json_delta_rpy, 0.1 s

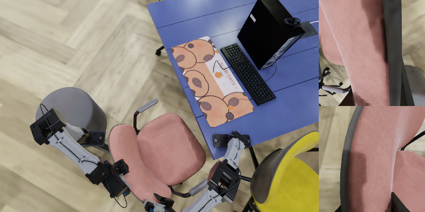R -292 14 15, 45 64 -63, 88 -45 17, 46. L -158 168 43, 13 -21 -97, -51 83 -24, 44. Camera -182 -13 978, 36 1 -93, 2 -100 0

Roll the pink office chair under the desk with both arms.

{"right": {"position": {"x": 9.5, "y": -2.0, "z": -0.2}, "rotation": {"roll": 0.0, "pitch": -0.2, "yaw": -0.3}, "grip": 0.39}, "left": {"position": {"x": 10.2, "y": -2.7, "z": 0.0}, "rotation": {"roll": 0.0, "pitch": 0.0, "yaw": -0.5}, "grip": 0.36}}
